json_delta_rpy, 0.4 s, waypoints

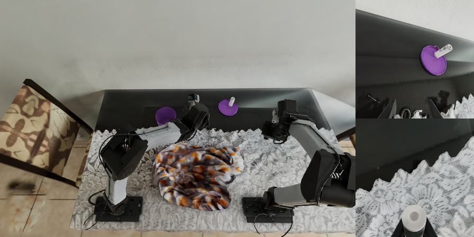R 305 -361 69, 28 -5 -96, -34 -94 -5, 22. L 394 -58 109, 71 -40 -58, -15 -89 44, 36. Camera -81 42 869, 51 2 -86, 1 -100 -2

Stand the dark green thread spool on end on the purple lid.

{"right": {"position": {"x": 89.0, "y": 61.3, "z": 38.2}, "rotation": {"roll": -12.1, "pitch": -28.9, "yaw": 16.5}, "grip": 0.00}, "left": {"position": {"x": -94.4, "y": 137.7, "z": -6.4}, "rotation": {"roll": 3.2, "pitch": 27.1, "yaw": 27.5}, "grip": 0.44}}
